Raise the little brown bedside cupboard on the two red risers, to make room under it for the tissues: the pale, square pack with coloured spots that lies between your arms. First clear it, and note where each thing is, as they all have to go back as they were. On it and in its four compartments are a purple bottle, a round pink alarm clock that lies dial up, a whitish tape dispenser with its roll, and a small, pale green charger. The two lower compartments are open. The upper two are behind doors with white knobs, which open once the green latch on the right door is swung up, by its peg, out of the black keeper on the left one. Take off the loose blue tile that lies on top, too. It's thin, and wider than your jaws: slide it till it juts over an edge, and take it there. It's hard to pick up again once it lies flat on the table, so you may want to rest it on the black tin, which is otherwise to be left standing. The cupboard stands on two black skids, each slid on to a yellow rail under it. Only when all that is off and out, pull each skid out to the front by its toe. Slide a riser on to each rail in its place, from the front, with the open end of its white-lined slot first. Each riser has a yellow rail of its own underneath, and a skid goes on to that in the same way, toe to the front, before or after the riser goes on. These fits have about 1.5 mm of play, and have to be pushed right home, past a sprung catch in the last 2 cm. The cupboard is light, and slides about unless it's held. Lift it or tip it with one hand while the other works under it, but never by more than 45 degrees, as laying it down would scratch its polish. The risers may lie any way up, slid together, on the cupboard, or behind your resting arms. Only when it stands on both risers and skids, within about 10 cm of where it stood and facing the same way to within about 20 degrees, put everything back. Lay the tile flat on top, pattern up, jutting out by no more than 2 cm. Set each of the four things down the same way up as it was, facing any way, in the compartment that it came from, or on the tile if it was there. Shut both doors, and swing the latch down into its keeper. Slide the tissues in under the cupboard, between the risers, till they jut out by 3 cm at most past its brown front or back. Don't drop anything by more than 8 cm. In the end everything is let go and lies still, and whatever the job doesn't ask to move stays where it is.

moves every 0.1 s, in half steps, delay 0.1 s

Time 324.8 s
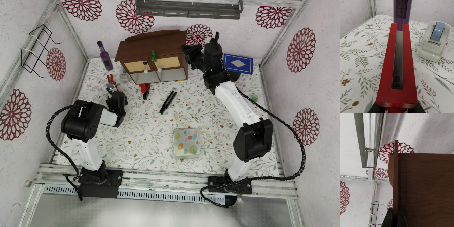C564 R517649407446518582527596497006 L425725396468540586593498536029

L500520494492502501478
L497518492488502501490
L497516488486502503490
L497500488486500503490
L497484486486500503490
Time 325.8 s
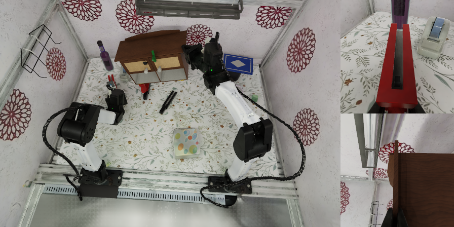C564 R517649407446518582527596497006 L426724395469545584594502534029

L500472500508498497490
L500472502508498497490
L498472502508498497490
L498472502508498497490
L500474504508498497490
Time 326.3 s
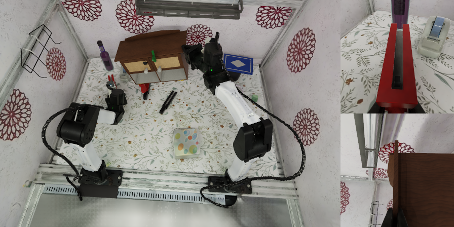C564 R517649407446518582527596497006 L426723395469546583594502534029

L500476504510498497490
L500484504508498499490
L500490504506498500490
L500490504
L498492502
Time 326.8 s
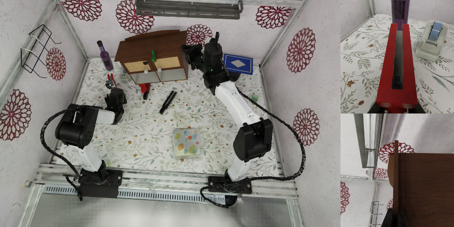C564 R517649407446518582527596497006 L426721395469545584594501534029

L498494502
L498496502
hold
hold
hold
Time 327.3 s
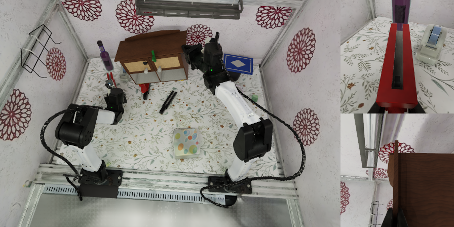C564 R517649407446518582527596497006 L425720396468543585594500535029

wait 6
L500502500502500500490
L502502502
L500506504506500500490
L500516502
L498526500504500500490
L500536498
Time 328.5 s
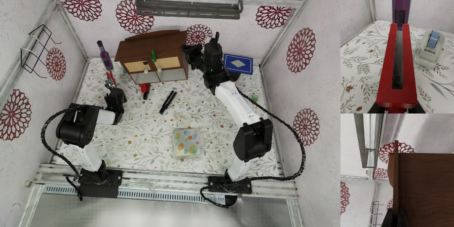C564 R517649407446518582527596497006 L425719396468540586594498535029

L498534496
L500530496498500500490
L500520496
L500514498
L500512498498500500516
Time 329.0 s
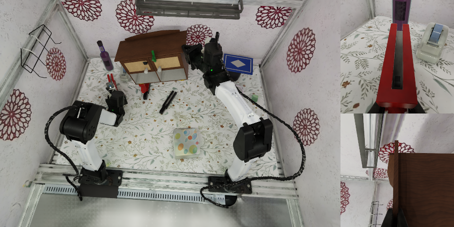C564 R517649407446518582527596497006 L425724396468540586594498535029

L500514498498500500516
L500514496496500502514
L500520494494500502500
L500524494492502503500
L500520494492502501500
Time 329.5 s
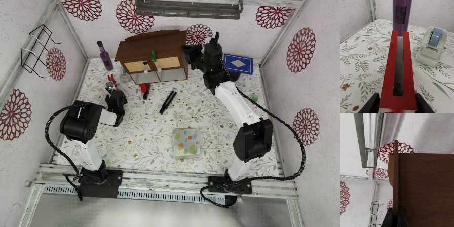C564 R517649407446518582527596497006 L425723397468538587593497536043

L500516494494502500500
L502512494494504500500
L501518492492504501500
L503520492492506501500
L503522492492506501500
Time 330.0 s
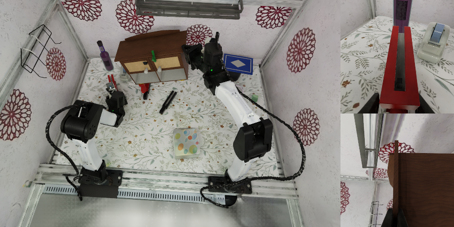C564 R517649407446518582527596497006 L425725396468540586593498536043

L504522494492506501500
L504518496492506501500
L504512498494506500500
L502510498496504500500
L502508498496504502500
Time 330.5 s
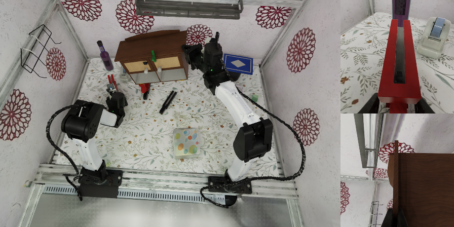C564 R517649407446518582527596497006 L426726395469541586594498535043

L500508498496504502500
L500508498496504502500
L500506498
L500504498
hold
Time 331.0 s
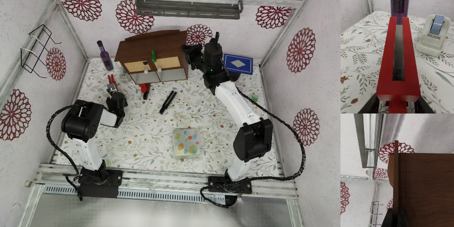C564 R517649407446518582527596497006 L426727395470542586594499533043

hold
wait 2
L498502502
L498504502
L498506504
L500506506
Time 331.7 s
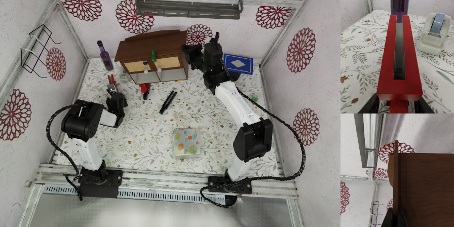C564 R517649407446518582527596497006 L425728395470543585594500533043

L502500506
L503496508
L503490508
L503490508
L503490508504500498462
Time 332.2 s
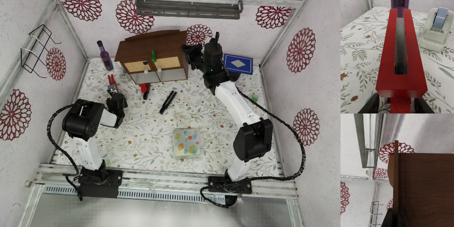C564 R517649407446518582527596497006 L425730395470544585594501533043

L503490508504500498462
L503490508504500498481
L501490508504500500493
L501490508504500500493
L501492508504500500492
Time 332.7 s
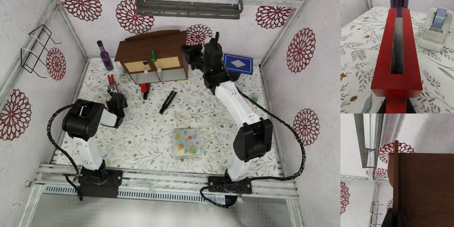C564 R517649407446518582527596497006 L426730395470544585595501533014

L501492508
L500492506
L500492504
L500492504
L500492504
L500492504
L500494502
L500494502
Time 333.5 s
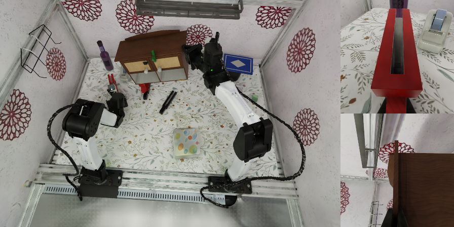C564 R517649407446518582527596497006 L426729395471543585595500533014

hold
hold
hold
L500496496496498500490
L497494492494498500490
L501476480492496501490
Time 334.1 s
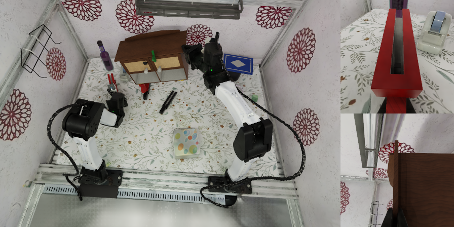C564 R517649407446518582527596497006 L426729396471543585595500533014

L504454470492496501490
L528432440494494498490
L546430413492494499490
L570442381488496499490
L571458363484496501490
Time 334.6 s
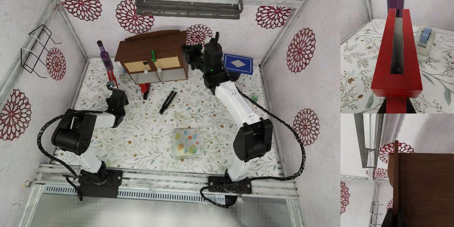C564 R517649407446518582527596497006 L432714390472542586595498532014

L563466356482494503490
L555466356484492505490
L557460366488492505490
L562448380494494502490
L584452412500500496490
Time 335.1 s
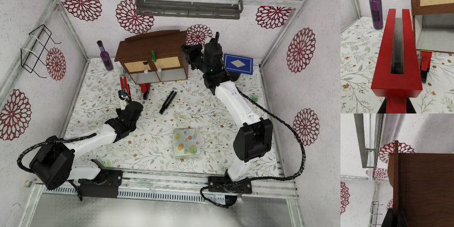C564 R517649407446518582527596497006 L454700367482545588597494523014

L598466433501504492490
L612498471503508488490
L628524496505512488490
L635544513505516488490
L646542519507520486490
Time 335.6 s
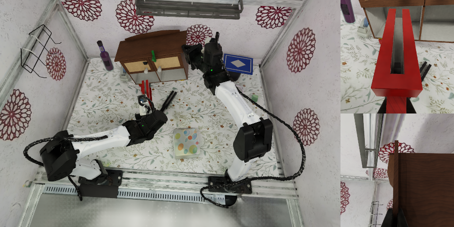C564 R517649407446518582527596497006 L481697359497544590598484511014

L656536522507522484490
L662536521507526482490
L652538518505524486490
L637542515503524490490
L595534514502516494490
